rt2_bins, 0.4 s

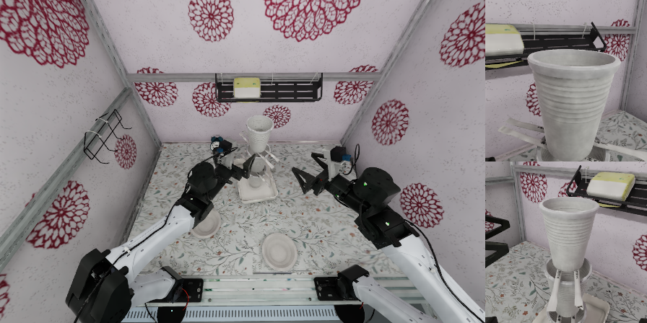R 293 -137 368, 79 61 -7, 61 -79 1, 91. L 367 61 346, 82 -57 8, -57 -82 0, 91. Camera -54 60 800, 64 -1 -77, -1 -100 0

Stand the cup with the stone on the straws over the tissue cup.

0 128 128 128 128 128 128 0 128 128 128 127 128 128 0
